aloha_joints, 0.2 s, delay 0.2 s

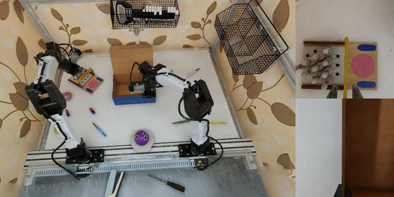R joints 36 112 90 -59 -13 -54, 309 -37 87, -2 28 -96, 100 1 -1, 3. L joints 14 121 110 -57 21 44, 493 365 135, 41 -26 -88, -56 -83 -2, 21. Camera -141 -33 889, 48 -2 -88, -6 -100 -1
[0.245, 2.111, 1.916, -1.003, 0.363, 0.776, 0.23, 0.620, 1.959, 1.577, -1.029, -0.233, -0.938, 0.03]

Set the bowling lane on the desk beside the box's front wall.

[0.241, 2.141, 1.858, -0.964, 0.390, 0.784, 0.23, 0.625, 1.977, 1.611, -1.007, -0.247, -0.914, 0.00]
